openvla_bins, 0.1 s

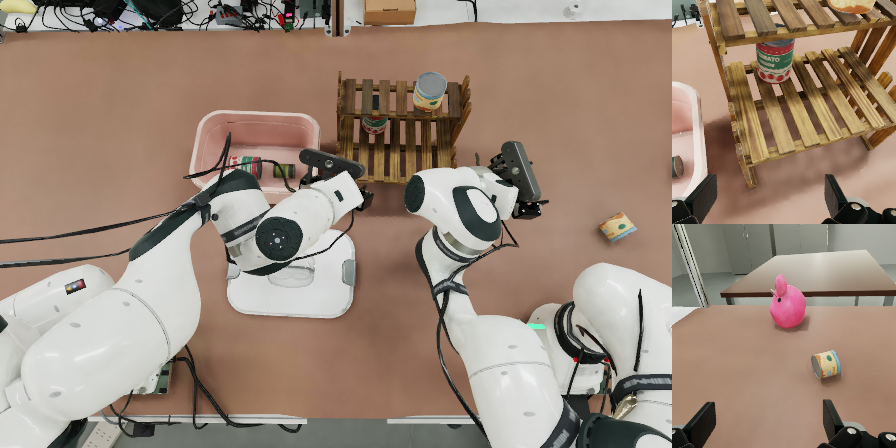R 449 -90 893, 88 -10 47, 25 94 -25, 90. L 21 -91 902, 30 -32 90, 93 32 -20, 89. Camera 1063, -1 -33 -94

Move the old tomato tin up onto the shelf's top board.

143 136 129 129 129 149 255 140 117 134 141 126 116 254
